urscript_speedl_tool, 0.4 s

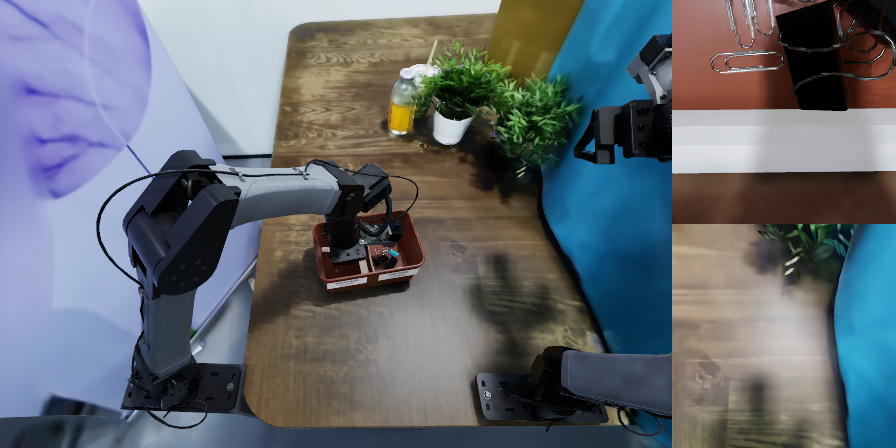R 374 345 337, 2 87 49, 100 0 -3, 92. L -1 642 333, 7 100 0, 15 -1 -99, 9. Camera 667, -4 84 55, 100 4 0

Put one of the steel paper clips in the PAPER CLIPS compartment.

speedl(in_tool([0.000, 0.000, 0.000, 0.00, 0.00, 0.00]), a=5) # right
rq_move(0) # right
speedl(in_tool([0.034, -0.014, -0.098, 0.06, 0.10, 0.01]), a=5) # left
rq_move(240) # left
